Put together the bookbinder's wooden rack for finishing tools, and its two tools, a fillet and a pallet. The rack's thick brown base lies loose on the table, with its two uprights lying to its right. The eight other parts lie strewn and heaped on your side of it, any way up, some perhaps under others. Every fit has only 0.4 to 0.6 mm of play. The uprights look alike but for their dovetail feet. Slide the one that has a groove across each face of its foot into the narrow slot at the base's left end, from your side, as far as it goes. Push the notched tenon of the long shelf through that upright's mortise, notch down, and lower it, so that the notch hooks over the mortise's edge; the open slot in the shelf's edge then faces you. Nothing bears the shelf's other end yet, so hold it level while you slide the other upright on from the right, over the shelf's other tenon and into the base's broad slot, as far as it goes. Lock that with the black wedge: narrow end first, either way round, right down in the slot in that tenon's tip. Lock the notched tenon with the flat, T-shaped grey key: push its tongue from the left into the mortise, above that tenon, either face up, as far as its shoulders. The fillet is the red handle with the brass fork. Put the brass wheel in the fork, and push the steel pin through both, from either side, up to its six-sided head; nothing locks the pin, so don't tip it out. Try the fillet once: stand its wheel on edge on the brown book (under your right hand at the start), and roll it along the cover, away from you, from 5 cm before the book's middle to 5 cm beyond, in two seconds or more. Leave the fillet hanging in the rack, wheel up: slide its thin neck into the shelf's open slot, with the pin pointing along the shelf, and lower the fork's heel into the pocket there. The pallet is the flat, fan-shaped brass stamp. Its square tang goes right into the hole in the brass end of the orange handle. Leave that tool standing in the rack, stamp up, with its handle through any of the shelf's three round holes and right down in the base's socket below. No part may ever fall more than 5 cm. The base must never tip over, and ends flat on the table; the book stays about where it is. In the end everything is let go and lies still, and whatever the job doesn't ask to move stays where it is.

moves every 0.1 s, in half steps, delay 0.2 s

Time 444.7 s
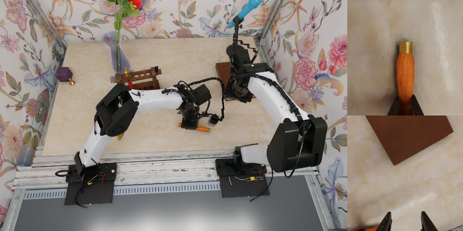C562 R564675366513595530593500462035 L522705343524597492478498402016

L435440531504526495490
L420450537504530495490
L416464532504536495490
L416472526503540497490
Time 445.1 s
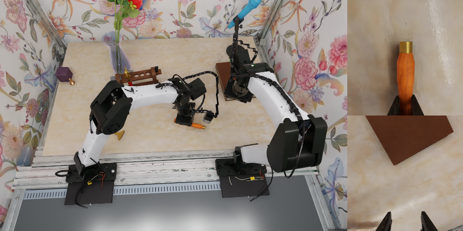C562 R564675366513595530593500462035 L514701348523597491471498404016

L416474526503542497490
L416472529504542495490
L417472527504542493490
L416472526502542494490
